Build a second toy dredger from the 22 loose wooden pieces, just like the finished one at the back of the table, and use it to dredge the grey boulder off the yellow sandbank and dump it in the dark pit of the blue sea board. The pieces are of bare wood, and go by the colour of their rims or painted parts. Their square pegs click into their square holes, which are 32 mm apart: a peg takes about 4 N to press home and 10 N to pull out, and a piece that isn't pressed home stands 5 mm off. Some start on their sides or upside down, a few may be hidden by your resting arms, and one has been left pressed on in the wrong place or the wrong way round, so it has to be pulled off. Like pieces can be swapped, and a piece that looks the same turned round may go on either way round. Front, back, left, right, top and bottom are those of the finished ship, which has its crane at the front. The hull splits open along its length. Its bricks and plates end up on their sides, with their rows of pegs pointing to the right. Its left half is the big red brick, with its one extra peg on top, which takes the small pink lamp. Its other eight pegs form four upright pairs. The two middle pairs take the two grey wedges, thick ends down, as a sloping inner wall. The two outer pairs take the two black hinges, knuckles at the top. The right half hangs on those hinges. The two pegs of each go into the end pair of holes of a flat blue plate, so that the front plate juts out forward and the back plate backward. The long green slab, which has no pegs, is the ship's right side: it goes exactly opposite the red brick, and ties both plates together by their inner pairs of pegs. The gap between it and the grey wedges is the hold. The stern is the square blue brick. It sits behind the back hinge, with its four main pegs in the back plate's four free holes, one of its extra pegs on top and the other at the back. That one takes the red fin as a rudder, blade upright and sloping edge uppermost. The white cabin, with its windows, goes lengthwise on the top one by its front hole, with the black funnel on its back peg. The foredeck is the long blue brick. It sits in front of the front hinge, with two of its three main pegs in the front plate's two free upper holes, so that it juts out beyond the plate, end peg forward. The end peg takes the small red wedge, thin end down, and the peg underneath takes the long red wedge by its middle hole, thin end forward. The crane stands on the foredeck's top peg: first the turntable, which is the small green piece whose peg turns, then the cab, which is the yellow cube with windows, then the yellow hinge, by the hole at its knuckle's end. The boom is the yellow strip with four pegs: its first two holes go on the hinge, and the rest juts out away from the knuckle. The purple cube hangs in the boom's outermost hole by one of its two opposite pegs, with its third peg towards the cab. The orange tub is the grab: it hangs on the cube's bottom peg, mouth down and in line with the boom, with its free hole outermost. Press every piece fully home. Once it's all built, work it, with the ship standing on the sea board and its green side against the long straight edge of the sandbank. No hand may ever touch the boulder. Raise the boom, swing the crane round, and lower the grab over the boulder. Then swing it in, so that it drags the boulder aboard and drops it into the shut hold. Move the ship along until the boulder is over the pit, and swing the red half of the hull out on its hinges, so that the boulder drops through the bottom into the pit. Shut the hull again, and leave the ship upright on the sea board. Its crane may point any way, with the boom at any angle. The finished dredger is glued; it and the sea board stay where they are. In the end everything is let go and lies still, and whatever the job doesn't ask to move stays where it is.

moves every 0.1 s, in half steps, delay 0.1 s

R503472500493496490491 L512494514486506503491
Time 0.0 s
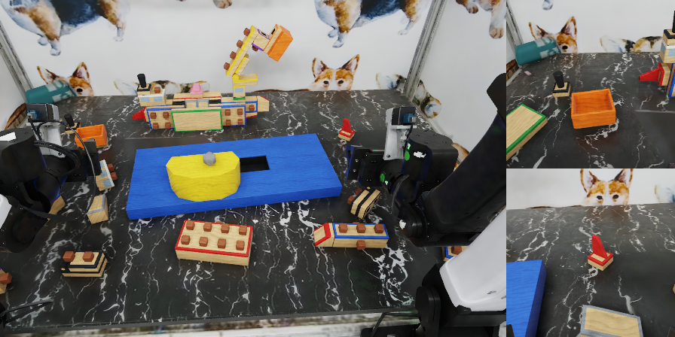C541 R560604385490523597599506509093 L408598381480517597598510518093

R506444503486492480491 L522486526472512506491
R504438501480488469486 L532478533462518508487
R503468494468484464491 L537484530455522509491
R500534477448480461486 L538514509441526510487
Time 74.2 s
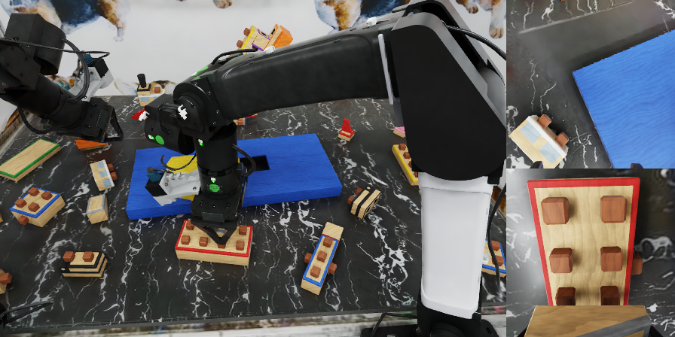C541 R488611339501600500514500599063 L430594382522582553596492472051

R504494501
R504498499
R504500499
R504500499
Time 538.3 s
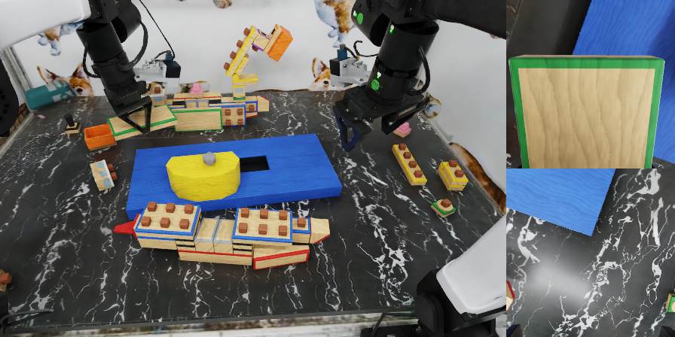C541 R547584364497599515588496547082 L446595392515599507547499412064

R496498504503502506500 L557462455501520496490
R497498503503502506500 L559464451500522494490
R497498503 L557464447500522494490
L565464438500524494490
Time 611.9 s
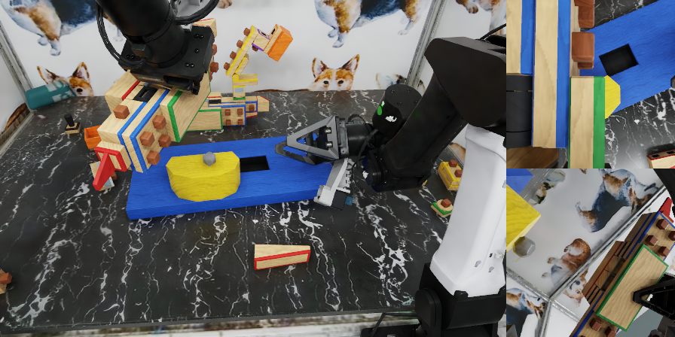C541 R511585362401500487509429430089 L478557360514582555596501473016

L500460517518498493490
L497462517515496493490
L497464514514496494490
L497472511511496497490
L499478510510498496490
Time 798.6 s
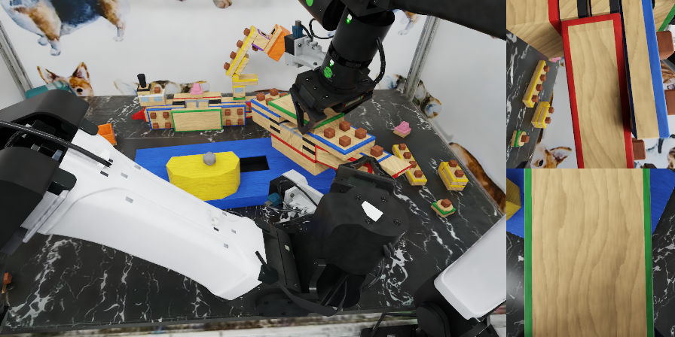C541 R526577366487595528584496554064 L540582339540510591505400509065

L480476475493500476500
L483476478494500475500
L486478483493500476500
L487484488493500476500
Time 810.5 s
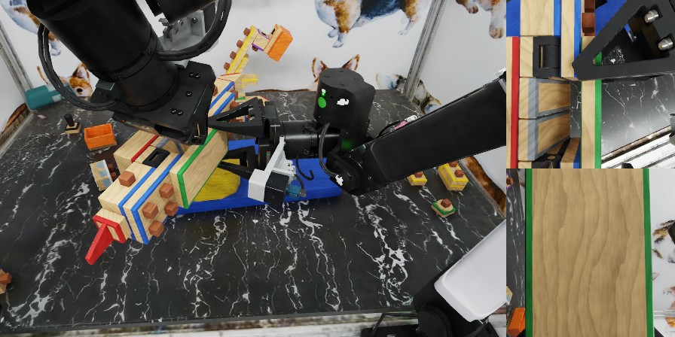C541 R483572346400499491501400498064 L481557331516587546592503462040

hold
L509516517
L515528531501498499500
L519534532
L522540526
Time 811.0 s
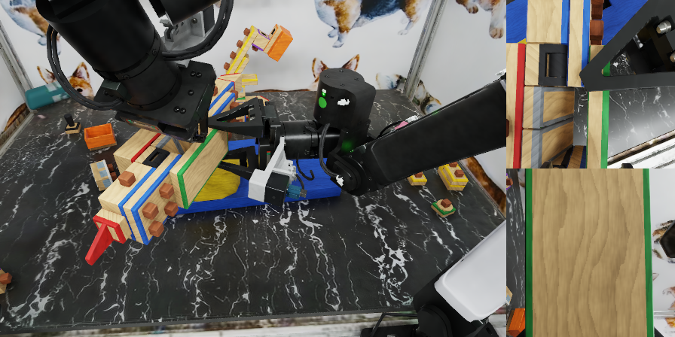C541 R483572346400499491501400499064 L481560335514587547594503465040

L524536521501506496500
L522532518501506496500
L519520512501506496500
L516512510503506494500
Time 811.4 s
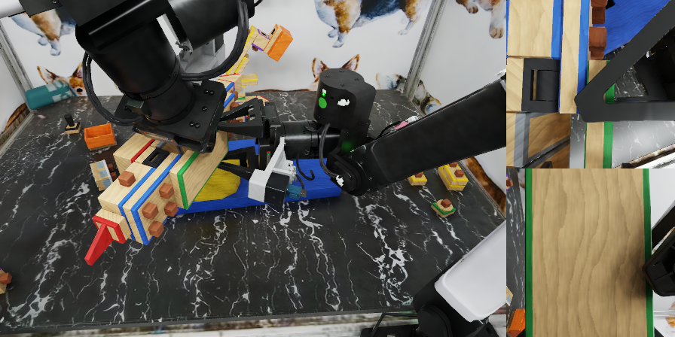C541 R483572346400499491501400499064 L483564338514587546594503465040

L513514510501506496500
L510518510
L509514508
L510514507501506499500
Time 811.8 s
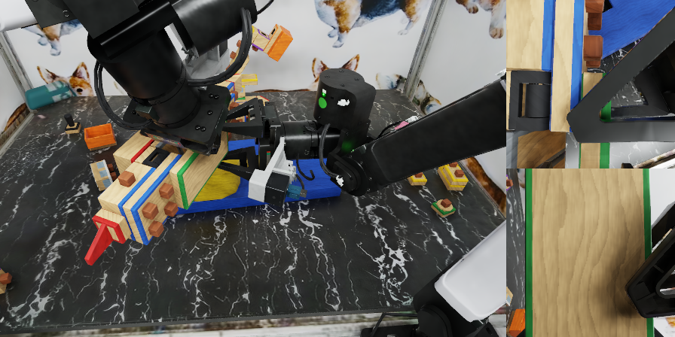C541 R483572346400499491501400499064 L484567339515587546594502465040

L510516507
L507514504
L506510503
L506506500
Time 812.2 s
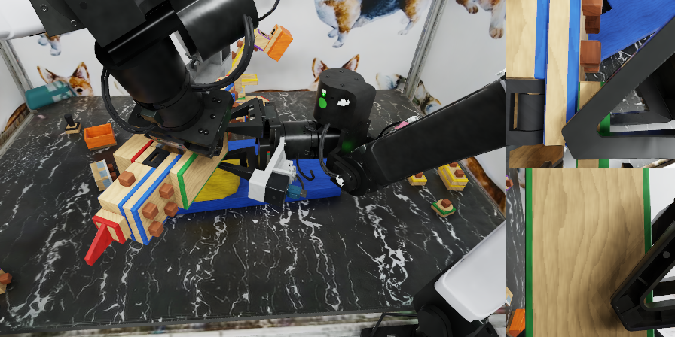C541 R483572346400499491501400499064 L484568340515587547593502464040

L506504500
L506504500
L504504499
L504504499
L504504499
L504504499
L504506499
L503504500
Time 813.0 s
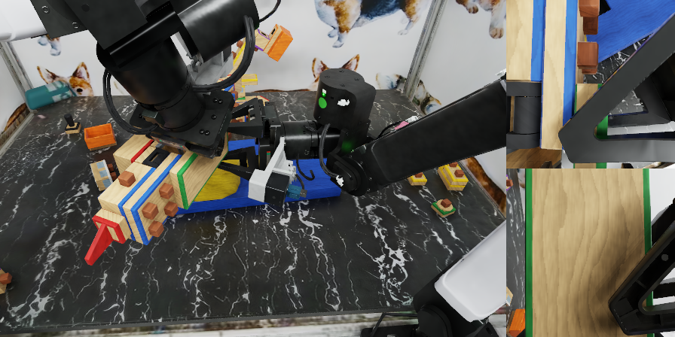C541 R483572346400499491501400499064 L484569340516587546593502464040

hold
hold
hold
L500498500500500497460
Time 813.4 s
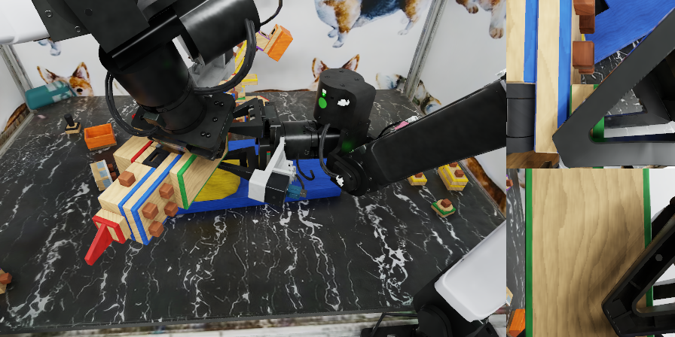C541 R483572346400499491501400499064 L485569340516587546593502463040

L499500499500500497460
L499498499501500499483
L499498499501500499484
L499498499501500499484
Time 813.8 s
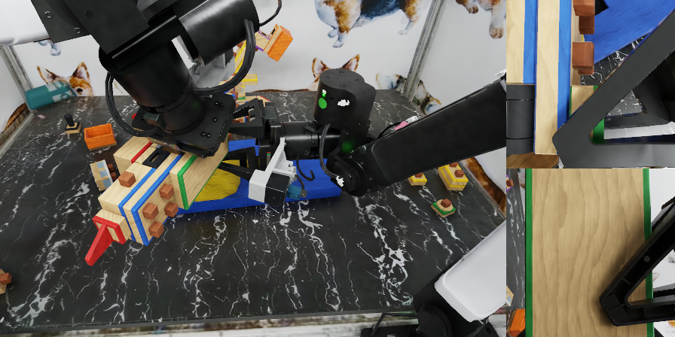C541 R483572346400499491501400499064 L485569340517587546593502463016

L499498499501500499484
hold
hold
hold
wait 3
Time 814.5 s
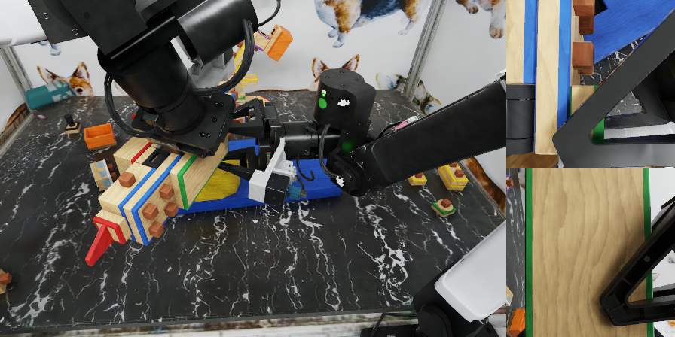C541 R483572346400499491501400499064 L485569340517587546593501463016

hold
R500506500496500499490 L499492501
R500514500494500497490 L500490503504500499490
R501520499491500494490 L500484506506500497490
R501528499489500492490 L502480507507498496490
R501532499487500490490 L502478510508498494490
R503538497486500489490 L503474511510498496490
R503538497486500489526 L503474511511498494490
R503538497486500489526 L503472511511498494490
R501538499484500488523 L503472511511498494490
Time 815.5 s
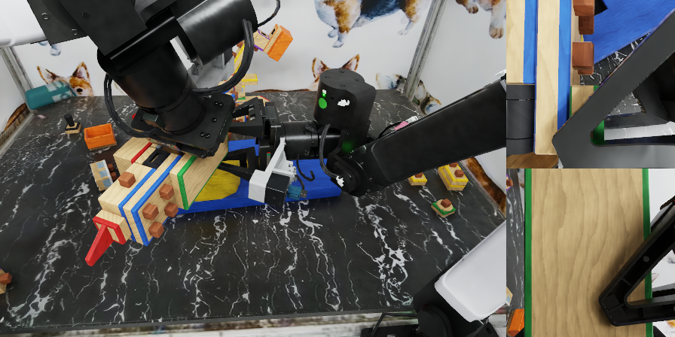C541 R483570345400498491503400496088 L485569340517587546593501463016

R500550500479500485500 L503470514511498494490
R499556501477500483500 L503470514511498494490
R499556501477500483500 L503470514511498494490
R499556501477500483500 L504470513510498493490
R499556501477500483500 L503472511510498493490
R511552503479500485500 L503472511510498493490
R524550504480500486500 L504474510508498494490
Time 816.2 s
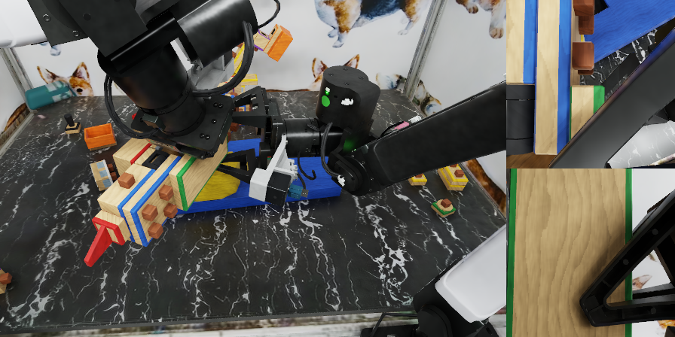C541 R483570345400498491502400497089 L485569340517587546593502463016

R534540505484500488500 L504476510508498494490
R540528508487500490500 L503476508508498494490
R540518505490500493500 L503476508508498494490
R535516501491498494500 L503478508508498494490
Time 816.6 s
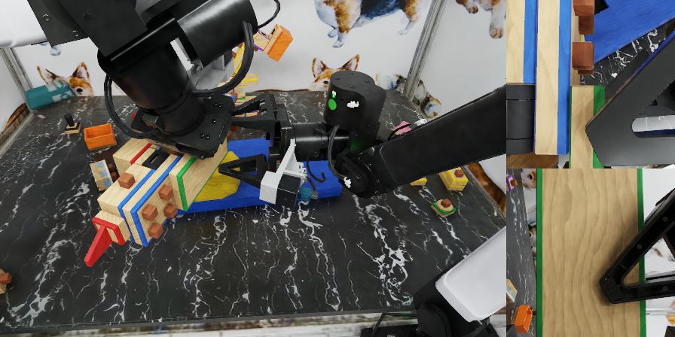C541 R488572346400499491501400498089 L485569340517587546593502463016

R530518498490498493500 L503478508507498496490
R521520498490498493500 L502478510507498496490
R518518498490498493500 L503478508507498496490
R520520500489498495500 L503478508507498496490
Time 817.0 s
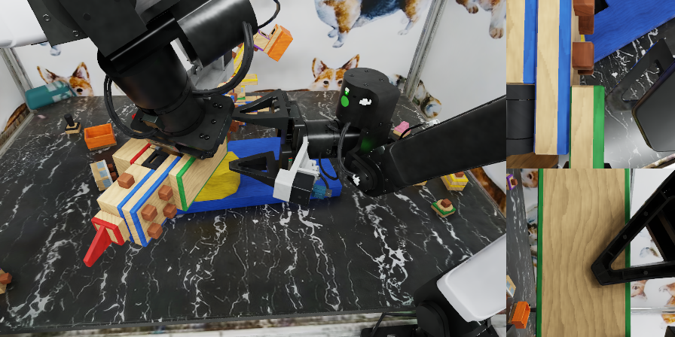C541 R491571346400499490501400497089 L484570340517587546593502463016

R524520501489500495500 L503478508507498496490
R526520502490500496500 L504478510508498494490
R520516500491500494500 L504478510508498494490
R513514501491500494500 L506478508508498494490
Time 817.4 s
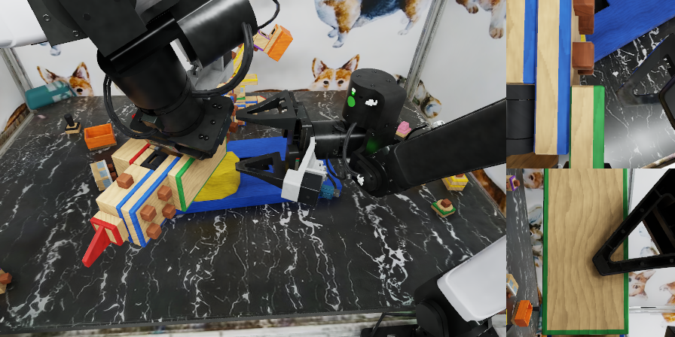C541 R494572346400499490501400498089 L484570340516587546593502463016

R508514500491500494500 L504480510508498494490
R507518501489500495500 L504478510508498494490
R507520504489502495500 L504478510508498494490
R507520504489502495500 L504478510508498494490
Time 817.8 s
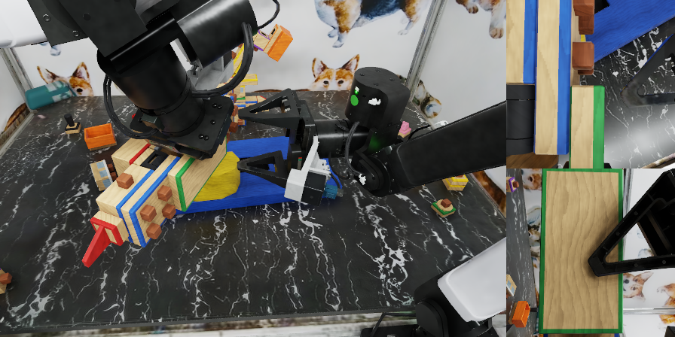C541 R494571346401499490501400497089 L484570340516587546593502463016

R507520504489502495500 L504478510508498494490
R507520504489502495500 L503478511508498494490
R507520504489502495500 L504478510508498494490
R507520504489502495500 L504480510508498494490
R504518504490502496500 L504480510508498494490
R501514501491500494500 L503480511508498494490
R501510501494500497500 L503480511508498494490
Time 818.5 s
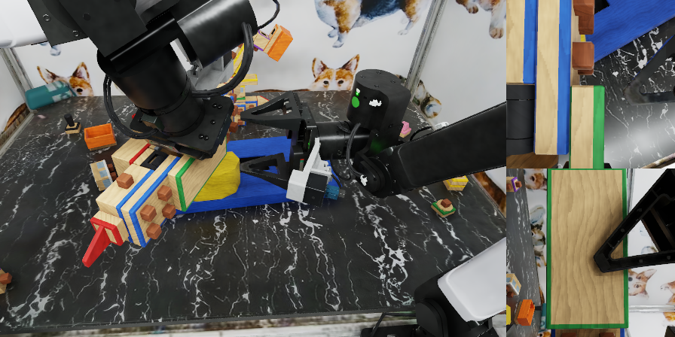C541 R495573346400500490500400500089 L484570340516587546593502463016

R501508501 L503480511508498494490
R501504501 L504480510507498496490
R500504500 L504480510507498496490
R499504501 L503480508507498496490
R499504501 L503480508507498496490
R499504501 L503480508507498496490
R499504501 L503480508507498496490
R499504501 L503480511507498496490
R499504501 L502482510507498496490
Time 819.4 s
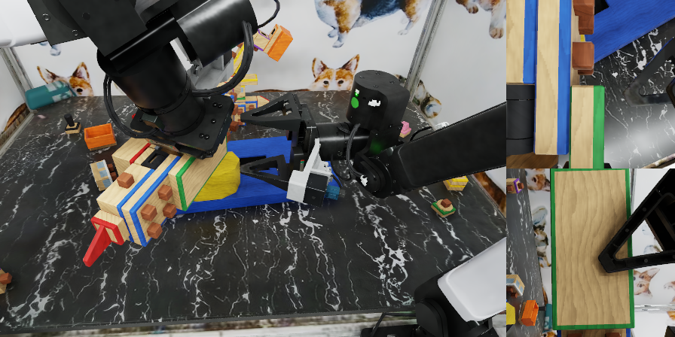C541 R495573346400500490500400501089 L485569340517587546593502463016

R499504501 L502486507506498497490
R500504500 L501490504
L501490504
L500492506
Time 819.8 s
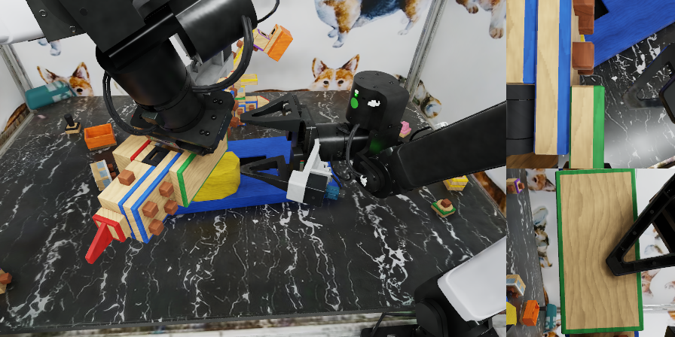C541 R495574346400501491499400502088 L485568341517586547593502463016

L501492504
R516480512500504497493 L502486507506500494490
R532456525500506494493 L502480510508498494490
R544432535503508494500 L503474511510498493490
R532436525506504497500 L502474510510500493490
R541428512500510497492 L504446513508500494490
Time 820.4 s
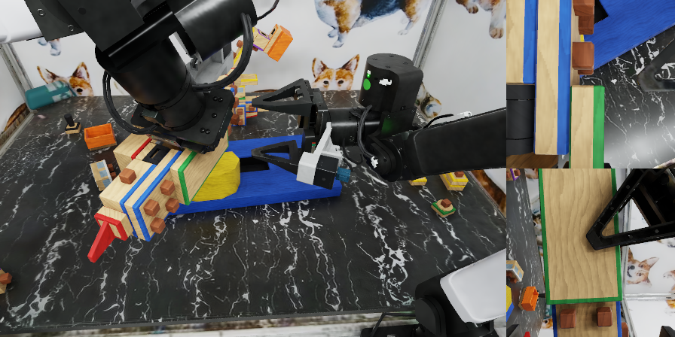C541 R500565352400502497498400500082 L485567341518585549593501464016

R554418505491518497492 L509418514507502493490
R571384490489526500488 L510398518508508491490
R570370470486526503492 L505412521507514496490
R560388449465522505488 L493442524504520504490
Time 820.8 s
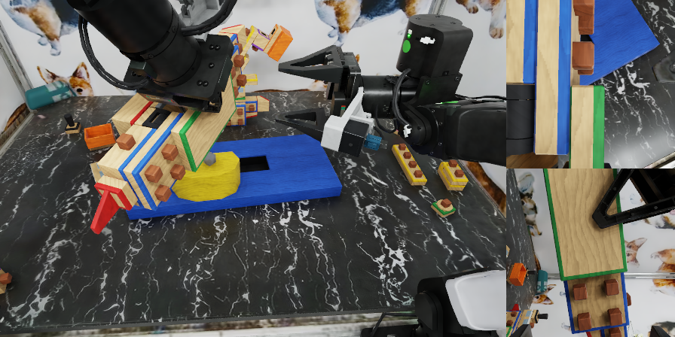C541 R511550351401501510499400500067 L487549344528579555592493462016

R550408440449520507492 L493460527503528506490
R536432443438516510500 L502474527503534506490
R527446446434512511500 L510478527506540503490
R518462456431508511500 L520484528509542503490
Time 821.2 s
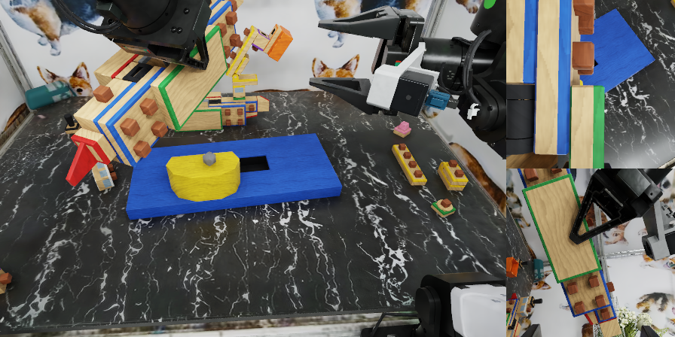C541 R518536341402500521505403522060 L483541350532577555588497453016

R513468463431506511500 L526484531511544500490
R510476479434510511500 L532482536514544497490
R511480488438516510500 L535478542517546494490
R511486503442522508500 L536482546518546495490
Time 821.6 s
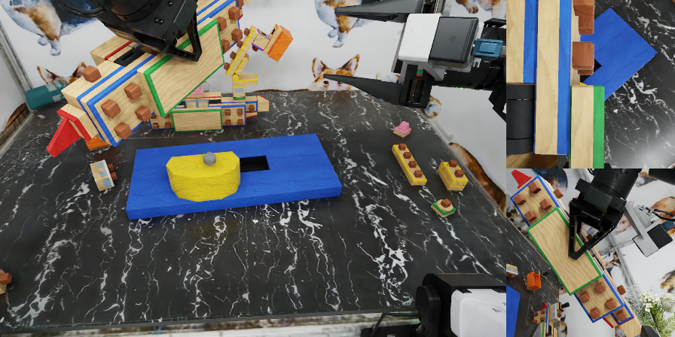C541 R519533338403502523510412547060 L481541354536577552581502441016

R516490512445528508500 L538488547520546497490
R517498522446532507500 L540498550518546498490
R519500527448534505500 L542506554517548500490
R520502528449536504500 L542518560514548503490
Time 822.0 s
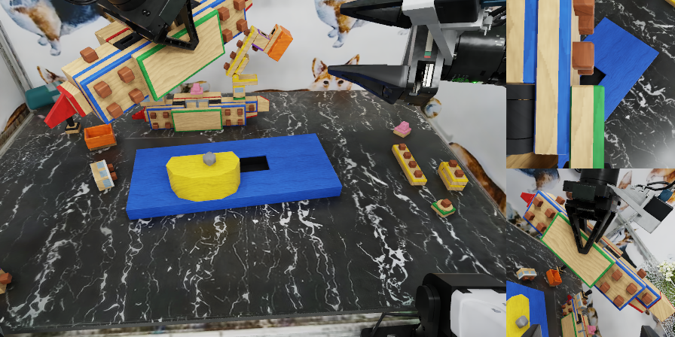C541 R521532340406507534519428567060 L480540360541576551571509430016

R522506532449536504500 L544526564513548504490
R523516534449536504500 L542532563511548503490
R523520534449536504500 L541534564511548500490
R525522532451536502500 L535538564510550498490
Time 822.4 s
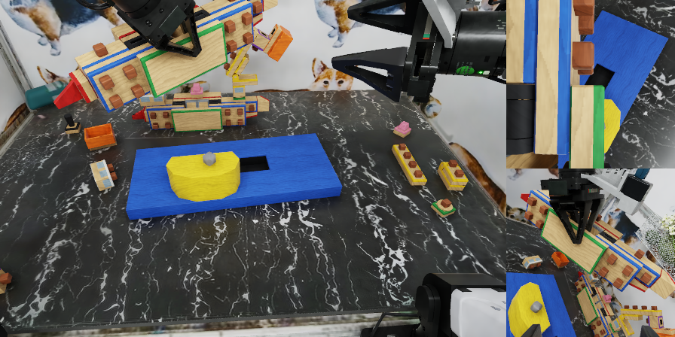C541 R525535346414517548534450579060 L479548369542579544557515419016

R526520531452536501500 L534546566507550498490
R526522528455536498500 L531556566504548499490
R526526525456534497500 L532564562501548496490
R519518515469526498500 L535542545503540491490
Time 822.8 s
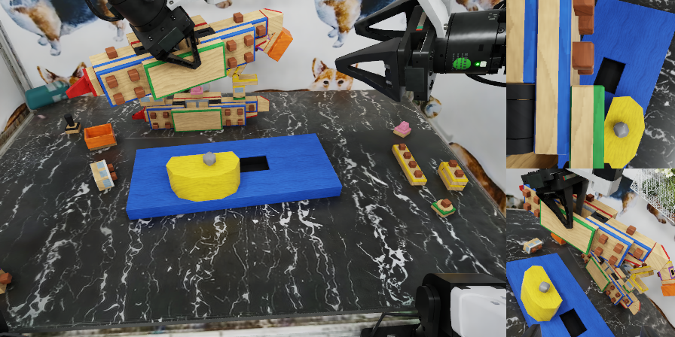C541 R528540351423530556548469582060 L477558378542583536543517411016

R521520515470526496500 L532542539503540489490
R523520514469528495500 L530548538500540486490
R517510511476522496500 L533538532500534486490
R520516511474524495500 L527556535495532485490
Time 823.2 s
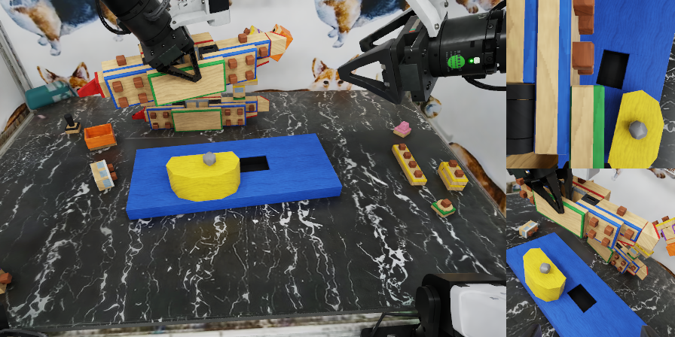C541 R531544354429540558556481581060 L476565383543585531534516407016

R523522511472526492500 L526564533494532486490
R520512508479522493500 L529550525494530483490
R523516508477524492500 L526558525493528482490
R526522508474526489500 L524566521491528480490
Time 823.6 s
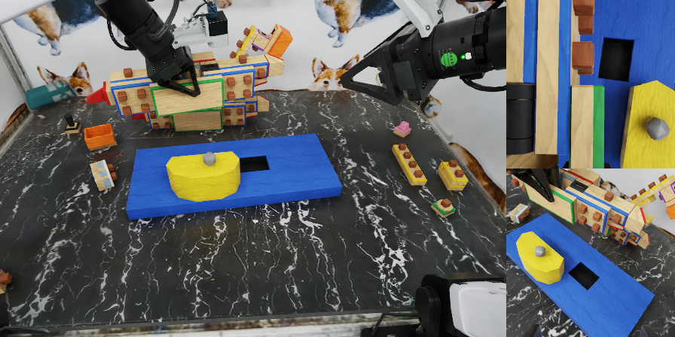C541 R534550356438553559566493575060 L474576387543588523525513404016

R520514505480520492500 L527552515493524479490
R524518507477522489500 L526562514493524479490
R528526505474526486500 L526568511493522479490
R524516504481520488500 L530552507493520476490
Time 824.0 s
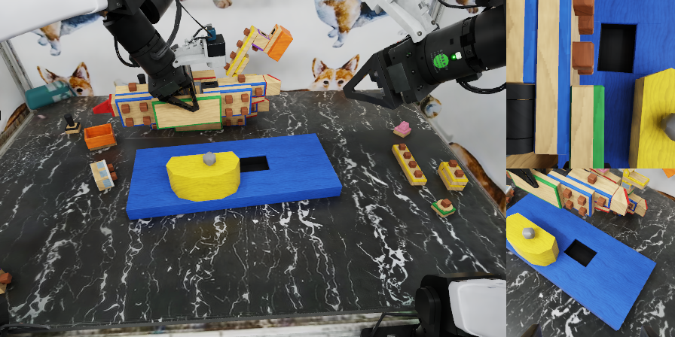C541 R537556358447564556572501569060 L472584389543589518521510403016

R527520501480522486500 L530562504493518476490
R533524501478524482500 L530570498494518475490
R524516501483520486500 L531554497495516476490
R528526499480522481500 L531528497497514475490
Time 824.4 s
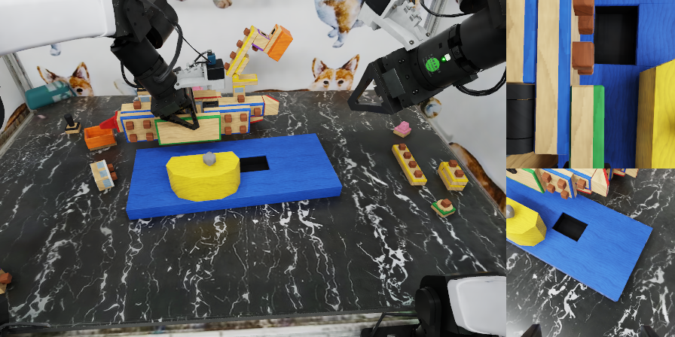C541 R541562359457575551579504561060 L471597388542590513518506402016

R532528498480522481500 L535498504501512473490
R528520499484518482500 L535488504501512473490
R525520500488516483500 L534492497497510475490
R518514498494512486500 L531494491495510476490
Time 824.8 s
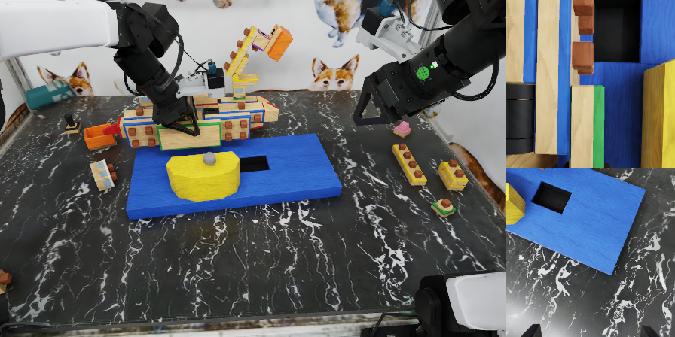C541 R545569358470584544586504552060 L472597390543589515517509402016

R516514498497510489500 L531494491495510476490
R513516498496508490500 L531494491495510476490
R511520497494506492500 L531494491495510476490
R507518498496504493500 L531494491494510475490
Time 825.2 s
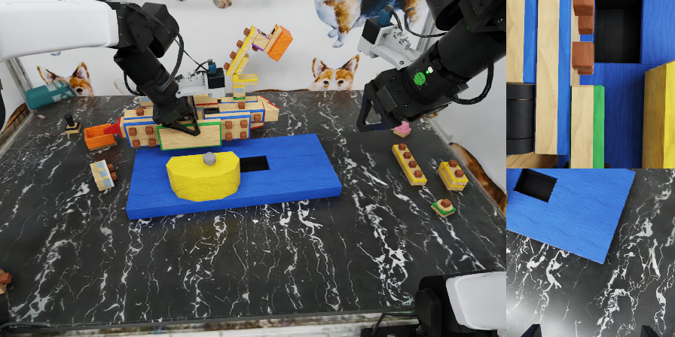C541 R547571358474587543588502548060 L472597390544589515517509402016

R507518498496504493500 L530492490494510477490
R507516498496504493500 L528492491494510477490
R506514500497502494500 L527492490494510480490
R506508500 L527492490494510480490
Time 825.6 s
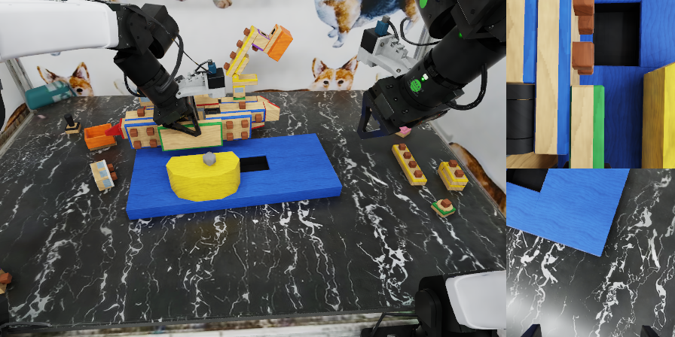C541 R548575358478589540589501546060 L472597390545588515516508402016

R503504500 L527492490494510480490
L527492490494510480490
L527492490494508480490
L527492490494508480490
L527492490494508480490
L527492490494508480490
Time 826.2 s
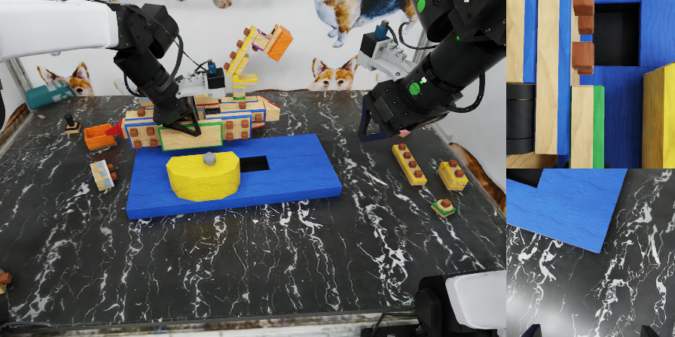C541 R548575358478589540589501546060 L472597390545588515516508402016

L527492490494508480490
L525492491494508480490
L522494491494508483490
L518498493496506487490
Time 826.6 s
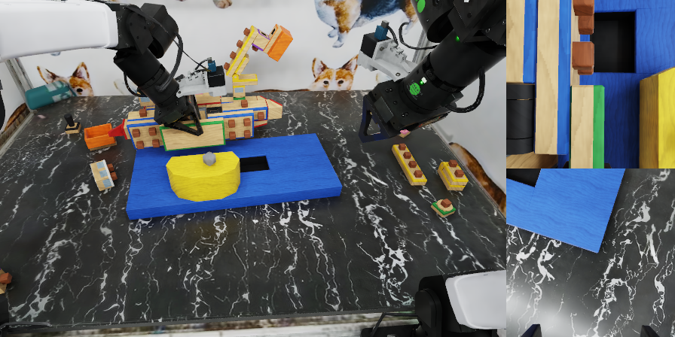C541 R548575358479589540589501546060 L474597390548586514515507401016

L515500493496506490490
L514500494496506490490
L514500491496506490490
L514514486491506492490
L512526481487504490490
